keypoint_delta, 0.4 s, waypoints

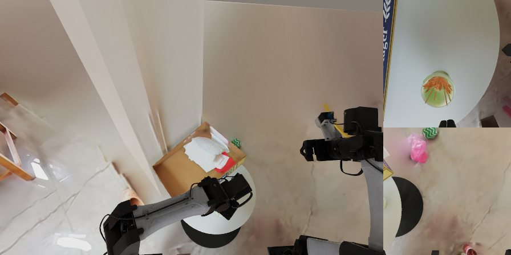R 413 573 367, 0 86 51, 100 -2 4, 95. L 100 750 247, 21 95 24, 74 0 -67, 3. Camera 894, -2 77 64, 100 3 0

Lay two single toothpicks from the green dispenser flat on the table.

L585514534459511456470511454
